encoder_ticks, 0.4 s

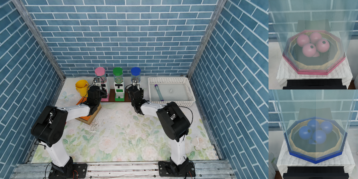R joints 34 112 67 24 33 11, 496 -81 145, 95 -1 -32, -1 -100 0, 12. L joints -22 105 56 29 -20 -7, 497 169 145, 95 -1 -32, -1 -100 0, 12. Camera -120 -62 867, 64 -1 -77, -1 -100 0
2430,3319,2805,2318,2418,2177,12,1798,3242,2687,2375,1824,1969,12

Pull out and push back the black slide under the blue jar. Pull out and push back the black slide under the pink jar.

2426,3329,2812,2327,2416,2172,0,1799,3258,2694,2390,1824,1974,0
